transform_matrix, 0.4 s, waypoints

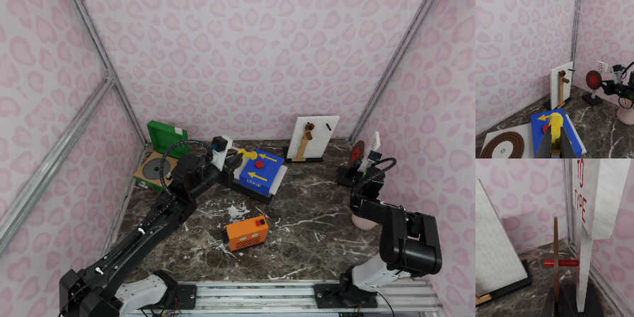R 447 -434 183, 94 -29 -17, -31 -94 -12, 3. L 322 59 376, 71 -70 -6, -70 -71 1, 8. Camera -111 64 887, 64 -1 -77, -1 -100 0
right matrix: 0.125 -0.313 0.941 0.447 -0.168 -0.942 -0.291 -0.434 0.978 -0.122 -0.170 0.183; gripper: 0.003
left matrix: 0.047 -0.703 0.710 0.322 -0.031 -0.712 -0.702 0.059 0.998 0.011 -0.055 0.376; gripper: 0.008

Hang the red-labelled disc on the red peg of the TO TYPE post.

right matrix: 0.124 -0.311 0.942 0.443 -0.166 -0.943 -0.289 -0.446 0.978 -0.120 -0.169 0.182; gripper: 0.000
left matrix: 0.277 -0.678 0.681 0.325 -0.232 -0.735 -0.637 0.055 0.932 0.018 -0.361 0.355; gripper: 0.000
